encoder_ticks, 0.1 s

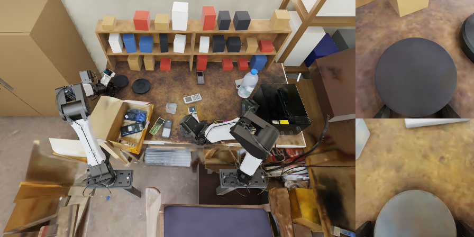R joints 52 100 38 4 28 35, 279 -84 15, 66 8 -75, 14 -99 1, 95. L joints 18 134 86 -5 40 41, 539 368 14, 63 -47 -62, -60 -80 0, 60. Camera -162 -2 918, 47 -1 -88, -1 -100 0
2635,3183,2475,2096,2362,2450,95,2247,3574,3022,1988,2502,2514,60

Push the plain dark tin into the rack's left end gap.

2635,3183,2475,2096,2362,2450,95,2204,3621,3084,2029,2383,2361,60
